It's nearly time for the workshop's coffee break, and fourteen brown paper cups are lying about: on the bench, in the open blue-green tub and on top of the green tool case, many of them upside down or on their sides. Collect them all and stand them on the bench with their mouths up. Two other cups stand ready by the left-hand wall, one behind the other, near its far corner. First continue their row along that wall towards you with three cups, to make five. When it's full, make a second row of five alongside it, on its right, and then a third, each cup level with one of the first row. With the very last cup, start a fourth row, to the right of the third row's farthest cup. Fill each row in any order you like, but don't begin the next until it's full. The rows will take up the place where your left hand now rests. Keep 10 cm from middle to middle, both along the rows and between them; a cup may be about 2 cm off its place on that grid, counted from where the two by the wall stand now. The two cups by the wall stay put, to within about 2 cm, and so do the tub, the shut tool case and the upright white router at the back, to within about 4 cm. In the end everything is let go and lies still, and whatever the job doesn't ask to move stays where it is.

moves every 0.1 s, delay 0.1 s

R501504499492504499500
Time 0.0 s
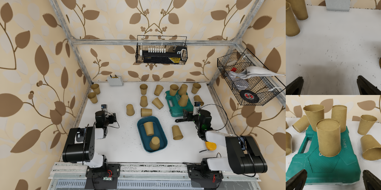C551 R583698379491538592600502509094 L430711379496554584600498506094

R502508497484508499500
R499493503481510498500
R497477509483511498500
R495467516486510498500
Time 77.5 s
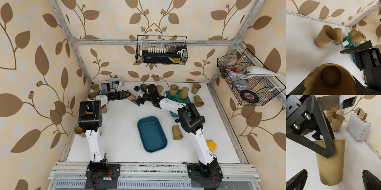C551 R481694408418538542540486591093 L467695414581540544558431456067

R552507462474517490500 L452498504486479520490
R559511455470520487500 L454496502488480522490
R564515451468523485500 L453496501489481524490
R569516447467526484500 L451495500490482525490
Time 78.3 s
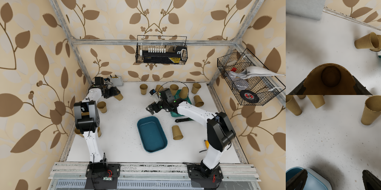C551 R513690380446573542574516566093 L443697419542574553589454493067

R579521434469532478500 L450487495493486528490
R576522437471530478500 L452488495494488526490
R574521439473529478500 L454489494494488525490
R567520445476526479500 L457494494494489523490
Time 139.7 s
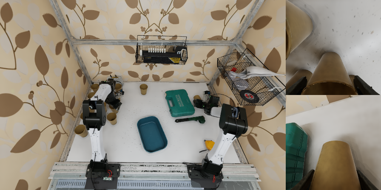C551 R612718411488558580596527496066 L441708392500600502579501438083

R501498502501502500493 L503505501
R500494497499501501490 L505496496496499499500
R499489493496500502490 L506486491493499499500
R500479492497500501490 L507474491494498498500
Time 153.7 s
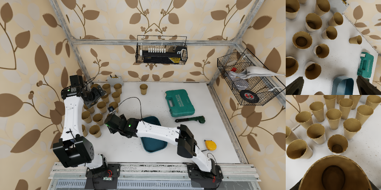C551 R449684347453567558580504560067 L429657378522578558580451535093

R466532485500483495490 L449464505517504552500
R477531491500489497490 L459473502512501544500
R484529495501493498490 L467478501509500536500
R489520497501497500490 L476482500507499525500
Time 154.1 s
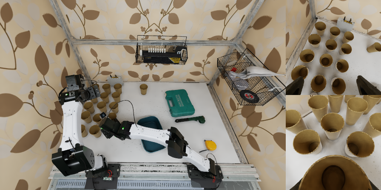C551 R440694344449571548570501572067 L417650379493571570596485525093

R493515499501499500490 L482482500506498516500
R496511499 L489483500505498510500
R497511498 L493486500504499507500
R498510498 L495487499504499505500
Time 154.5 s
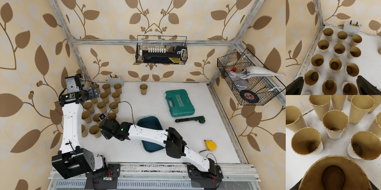C551 R438697344448571548568501573067 L413649379484568572597497525093

R498510498 L495487499504499505500
R498510498 L496487500504499505500
R498510498 L496488499504499505500
R499509498 L497489500503499504500
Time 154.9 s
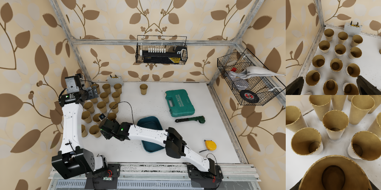C551 R438697344448571548568501573067 L412648379483567573597498525093

R500506498 L498493500502499502500
R500502499 L499497501
L499498501
hold
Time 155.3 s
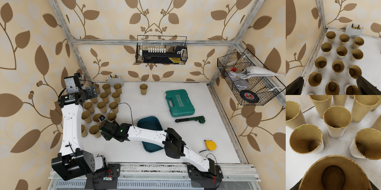C551 R438700343448571547568500573067 L411646379480565574597500526093

R501499502
hold
L500498501
hold
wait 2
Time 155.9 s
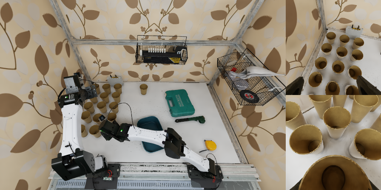C551 R438699343448571548568500573067 L411645379480564574597500526093

L501502500
L501502500
L501502500
L500502500
L500502500
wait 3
R496498505504501505490
R492496509508502511490
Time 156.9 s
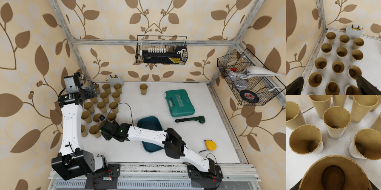C551 R438700343448571548568500573067 L411645379480564574597500526093

R494507508508502510490
R494505507508501510490
R492495506506501510490 L504504503499501499500
R493496504504500507490 L508508507
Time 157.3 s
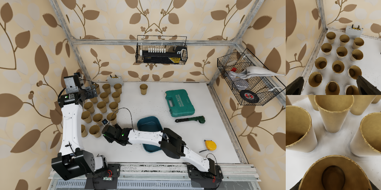C551 R439711345448568552569497572067 L411645379480564574597500526093

R497498501502500504490 L513511510498502499500
R499500500 L517511512499502498500
R500500499500500500516 L520513514499502498500
R501500498499499500516 L521514515499502499500
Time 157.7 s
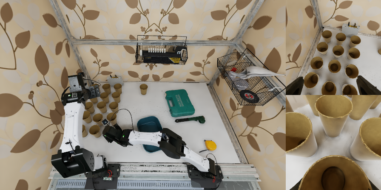C551 R437711345446564555570498572069 L416648382484566573598499522093

R501500498499499499512 L524517518499503499500
R501500498 L525520520499503499500
R505490496498500499500 L528523522499502498500
R509483494497500498500 L530525523499502498500
